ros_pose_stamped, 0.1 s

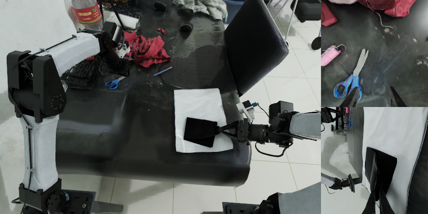R 270 -222 51, 25 85 -46, 5 -49 -87, 8. L 521 194 65, 31 -8 -95, -26 -97 0, 45. Camera 3 -30 615, 53 6 -84, 7 -100 -3
right_pose: {position: {x: 0.2697, y: -0.2216, z: 0.0507}, orientation: {x: -0.855, y: 0.043, z: -0.120, w: 0.503}}
right_gripper: {position: 0.0083}
left_pose: {position: {x: 0.5212, y: 0.1940, z: 0.0652}, orientation: {x: 0.978, y: -0.127, z: 0.162, w: 0.022}}
left_gripper: {position: 0.0454}

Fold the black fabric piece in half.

right_pose: {position: {x: 0.2617, y: -0.2194, z: 0.0516}, orientation: {x: -0.855, y: -0.007, z: -0.069, w: 0.513}}
right_gripper: {position: 0.0000}
left_pose: {position: {x: 0.5211, y: 0.1940, z: 0.0650}, orientation: {x: 0.978, y: -0.127, z: 0.162, w: 0.022}}
left_gripper: {position: 0.0458}
